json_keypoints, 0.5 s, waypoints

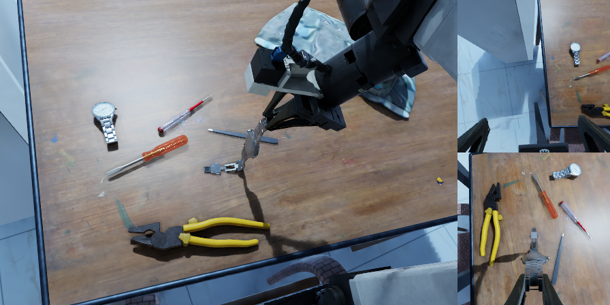R 278 -168 185, 9 55 -83, 99 -13 2, 19. L 273 268 310, 47 -1 -88, -1 -100 0, 93. Camera 65 21 568, 40 -25 -88, -26 -95 15
{"right": {"points": [267.4, -233.2, 284.9, 258.9, -165.1, 184.5, 298.0, -170.3, 185.4]}, "left": {"points": [216.8, 268.5, 415.6, 272.7, 211.2, 309.7, 274.1, 324.4, 309.8]}}

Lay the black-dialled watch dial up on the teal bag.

{"right": {"points": [242.2, -258.7, 358.6, 293.7, -204.4, 264.3, 306.9, -219.5, 264.9]}, "left": {"points": [216.8, 268.5, 415.6, 272.6, 211.2, 309.8, 274.1, 324.4, 309.8]}}
